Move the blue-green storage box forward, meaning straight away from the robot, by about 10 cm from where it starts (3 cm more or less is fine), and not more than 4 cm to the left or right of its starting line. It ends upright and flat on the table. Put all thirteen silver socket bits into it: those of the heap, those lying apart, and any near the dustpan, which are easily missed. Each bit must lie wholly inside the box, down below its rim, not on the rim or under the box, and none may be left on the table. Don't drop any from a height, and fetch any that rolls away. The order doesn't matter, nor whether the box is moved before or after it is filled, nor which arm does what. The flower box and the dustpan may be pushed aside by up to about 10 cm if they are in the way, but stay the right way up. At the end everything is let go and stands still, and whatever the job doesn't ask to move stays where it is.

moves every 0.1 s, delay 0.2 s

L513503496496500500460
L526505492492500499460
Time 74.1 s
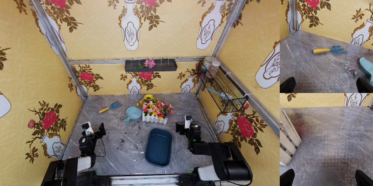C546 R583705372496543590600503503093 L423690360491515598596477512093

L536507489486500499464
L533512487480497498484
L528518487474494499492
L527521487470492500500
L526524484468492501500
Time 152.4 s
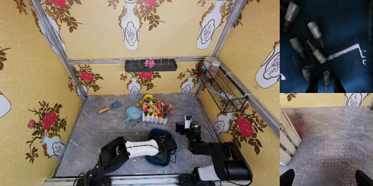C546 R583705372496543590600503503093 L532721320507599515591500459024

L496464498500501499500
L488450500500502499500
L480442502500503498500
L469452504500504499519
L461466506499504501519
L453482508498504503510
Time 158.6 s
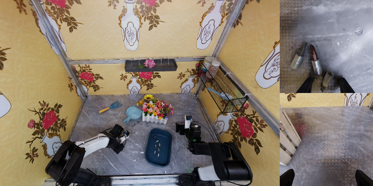C546 R583705372496543590600503503093 L463723333512598513573500432042

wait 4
L499501499499500500460
L499501499499500500460
L499498499499500500480
L499498498499500500492
L500498498499501500492
L500498498499501500492
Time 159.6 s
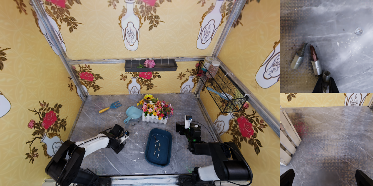C546 R583705372496543590600503503093 L463723333512598513573500432010

L501483496
L503468494
L514459494
L526454497
L534461495500498500492
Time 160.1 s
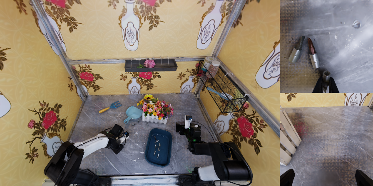C546 R583705372496543590600503503093 L464719331511599511572500430010

L533468492499496501492
L533472492498495502492
L533476493498494502492
L534478494499494502492
L535478494499493502492
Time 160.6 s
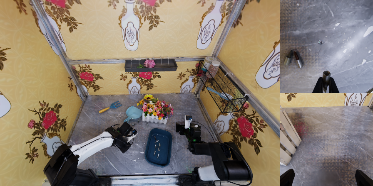C546 R583705372496543590600503503093 L480708328513599510569498427010

L536478495500494502492
L537478495500494502492
L536479495500494502492
L536480495500494502492
L537483495500494502492
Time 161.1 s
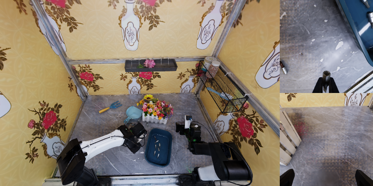C546 R583705372496543590600503503093 L496702325512599509569498428010

L537486494500494502492
L537491494500495502492
L537495494501495502492
L535503495501495502492
L534510496501495502492
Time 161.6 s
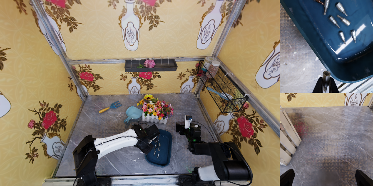C546 R583705372496543590600503503093 L512700323511599508570497429010

L527518498501495501492
L522521501502496501492
L516515503503496499492
L514513505503497498492
L511511506503497498492
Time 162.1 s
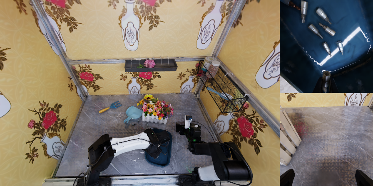C546 R583705372496543590600503503093 L522710319506600505571499430009

L508513505503497499492
L504514503502498500492
L503511503502498500492
L503508503502498500492
L504507503502498500492
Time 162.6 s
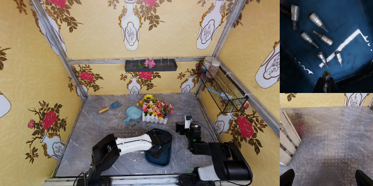C546 R583705372496543590600503503093 L524714320508600506572498430009

L503508503502498500492
L502509503
L502508503
L502505503502498501516
L502502503502498501516
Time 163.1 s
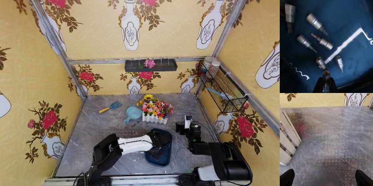C546 R583705372496543590600503503093 L525718320509599506572498430009

L501501502502498501513
L501499502
L501499502
L500499502
L501499502
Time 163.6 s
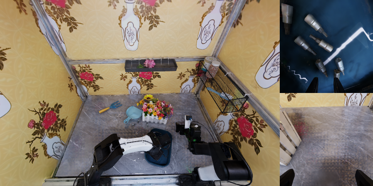C546 R583705372496543590600503503093 L525719321509599506572498431024

L501499502
L501499502
L501498502
L502497501
L502497501
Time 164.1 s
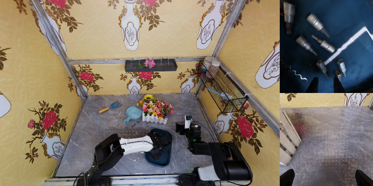C546 R583705372496543590600503503093 L525719321507599508573500432024

L502497501
L501498500
hold
hold
hold
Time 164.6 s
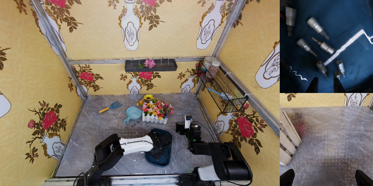C546 R583705372496543590600503503093 L526719321508599508573500432024

L498483499
L497465499500499500500
L490451501500498499500
L482441503501497499500
L470447505501497499500
L463457508500496500500
L454474512500496501500
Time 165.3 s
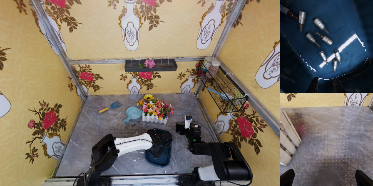C546 R583705372496543590600503503093 L524707321508599509573500432024

L449488512499497502500
L447499510499498503500
L452501510
L455504510500499500500
L457505511
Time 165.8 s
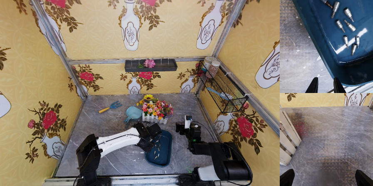C546 R583705372496543590600503503093 L509699326507599509578500438024

L460507512501499498500
L462509513
L464510512502500497500
L464511512502500497500
L465511512502500497500
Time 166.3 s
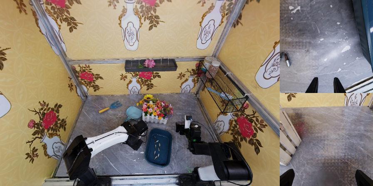C546 R583705372496543590600503503093 L489704330503600508582502442024

L465511512502501497500
L466511512502501497500
L470511511502502496500
L478508508502503496500
L483508506502503496500
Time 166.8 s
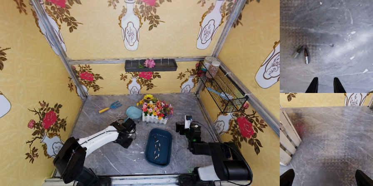C546 R583705372496543590600503503093 L473709334502600509584503446024

L487507504502503496500
L488506504502502497500
L490505503502502497500
L492504502502502497500
L494505501501502497500
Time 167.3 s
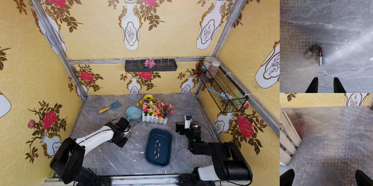C546 R583705372496543590600503503093 L467712337502600509584503446024

L496506500501502497500
L498507500501502497500
L498510499501502497500
L498508499500501497500
L498506499500501497500
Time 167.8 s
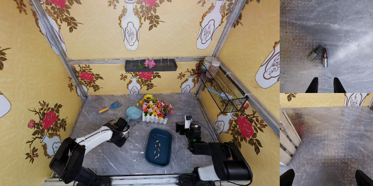C546 R583705372496543590600503503093 L465714337503599511584503445024

L499504499
L500504497
L499504497
L499504496
L499503497
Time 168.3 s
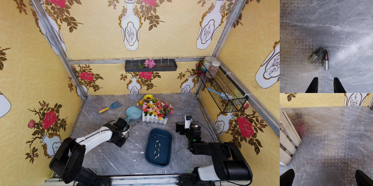C546 R583705372496543590600503503093 L465715338504599511584503445024

hold
hold
hold
hold
hold
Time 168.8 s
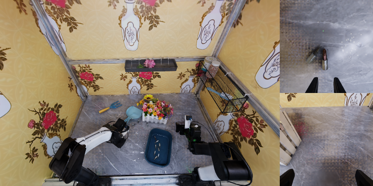C546 R583705372496543590600503503093 L465716337505599510583501444024

hold
hold
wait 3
L500506500
L501511500
L501514501
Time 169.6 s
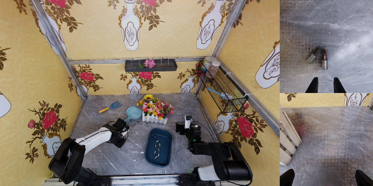C546 R583705372496543590600503503093 L465716337506599511583501444024

L502515502
L502514502
L502514502
L502513501
L502514501
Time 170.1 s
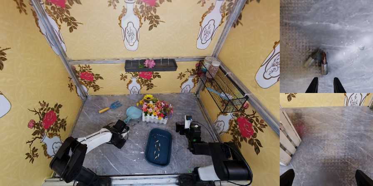C546 R583705372496543590600503503093 L465719337506599511583501444024

L501514501
L501511500
L501508500
L501506500
L501506500
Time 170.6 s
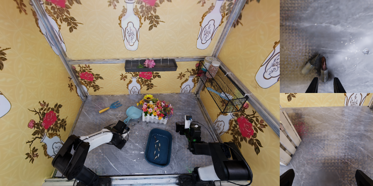C546 R583705372496543590600503503093 L465722338506599512583501444024

L500506499
L500505499
L501503499
L501501500
hold
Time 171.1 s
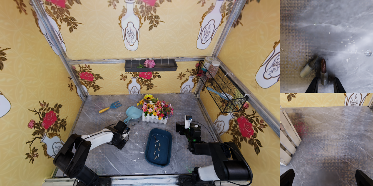C546 R583705372496543590600503503093 L465723338506599511583501444024

hold
hold
L500500500500499500476
L500500500500499500477
L500500500500500500491
L500500500500500500492
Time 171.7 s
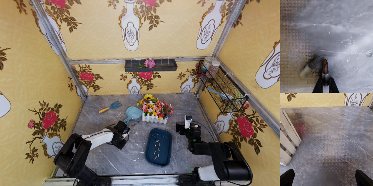C546 R583705372496543590600503503093 L465723338506599510583501445009

L500500500500500500492
L503484498
L505468496501500499492
L517460495
L527457494503500497492
L535464491503500497492
L534472487501499497492
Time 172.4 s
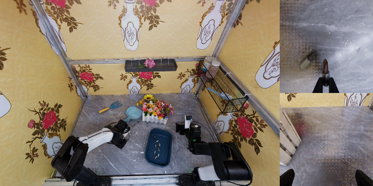C546 R583705372496543590600503503093 L470715337507599512583501444009

L534475487501497497492
L536475490502496497492
L538475491503496497492
L538478492503496497492
L536482491502496498492
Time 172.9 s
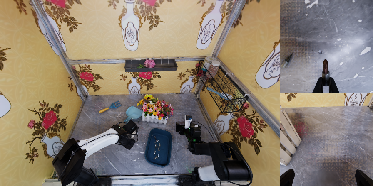C546 R583705372496543590600503503093 L486707332512598514582498442009

L536484492502496498492
L537484492502497498492
L539484492503497498492
L539485492503497497492
L539486492503497497492
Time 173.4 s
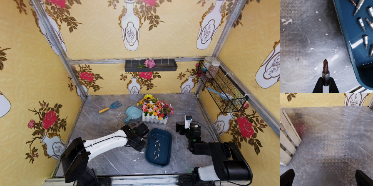C546 R583705372496543590600503503093 L501702329515598516582496443009

L539489493503497497492
L540491493503497498492
L540496493503497498492
L540500493504497498492
L537508494504497497492
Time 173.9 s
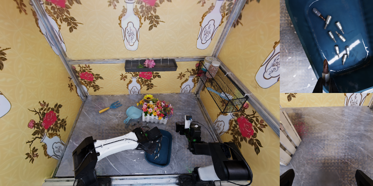C546 R583705372496543590600503503093 L520700324519596518582494442009

L536514496504497496492
L532521499504497495492
L528522502505498495492
L523515504505498495492
L517514505505499495492
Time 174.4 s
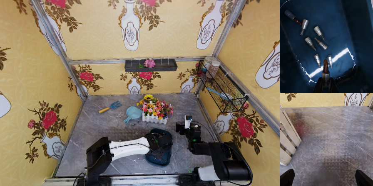C546 R583705372496543590600503503093 L530708320519596519582495443009

L511515505504499496492
L507516504503499497492
L505516503503499498492
L505512503503500498492
L505509503503500499492
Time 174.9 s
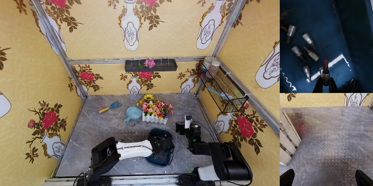C546 R583705372496543590600503503093 L534715321523595522583493444009

L505508504
L504509504
L504510504
L503509503
L502506503502500499516
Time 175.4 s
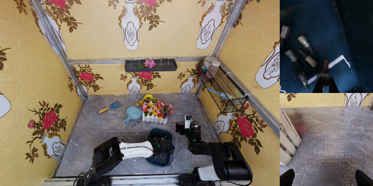C546 R583705372496543590600503503093 L536718321523595522583493444009

L501504503502500500516
L501502503502500500513
L501502502
L500502502
L500502502
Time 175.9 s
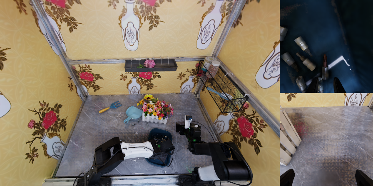C546 R583705372496543590600503503093 L536720321524594522583492444024

L500502502
L499502501
hold
hold
hold
